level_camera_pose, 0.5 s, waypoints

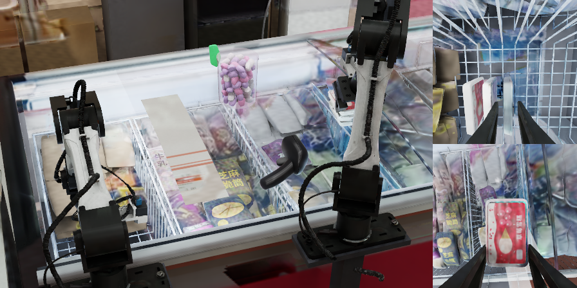R 321 900 1435, -11 88 46, 98 2 21, 62. L -243 1194 1267, 32 94 10, 30 0 -95, 30. Camera 1351, 0 58 82, 100 0 0
R580725609489588546598502521062 L439799567532594510530500405030

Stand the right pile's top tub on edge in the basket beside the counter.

R580725609489588546598502521057 L439776568531594514530505405030
